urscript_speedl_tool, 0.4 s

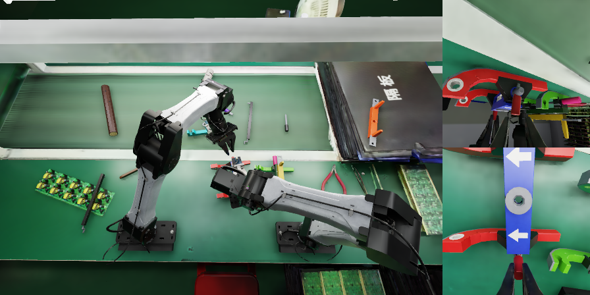R 64 700 116, 0 99 14, 97 -3 22, 10. L 20 695 275, 34 78 -51, 80 4 59, 19. Camera 773, -1 92 38, 100 2 0

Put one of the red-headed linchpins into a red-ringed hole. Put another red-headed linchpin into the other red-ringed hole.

speedl(in_tool([-0.007, 0.005, 0.020, -0.03, -0.04, 0.02]), a=5) # right
rq_move(255) # right
speedl(in_tool([0.000, 0.000, 0.000, 0.00, 0.00, 0.00]), a=5) # left
rq_move(205) # left
